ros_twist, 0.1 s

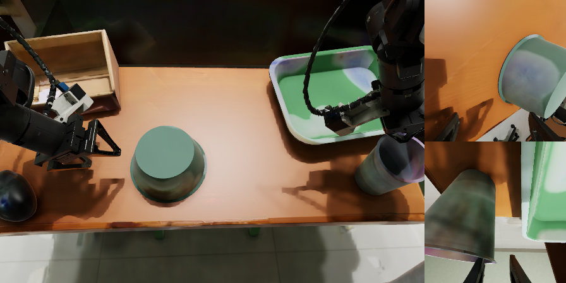R 302 -350 117, -15 -47 -87, 99 -9 -12, 30. L 292 184 54, 0 -57 -82, 1 -82 57, 78. Camera 59 -2 562, 45 -4 -89, -3 -100 3

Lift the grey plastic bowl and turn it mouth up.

right_twist: {linear: {x: 0.005, y: 0.092, z: 0.119}, angular: {x: 0.62, y: -0.23, z: -0.05}}
right_gripper: {position: 0.030}
left_twist: {linear: {x: 0.000, y: 0.000, z: 0.000}, angular: {x: 0.00, y: 0.00, z: 0.00}}
left_gripper: {position: 0.078}
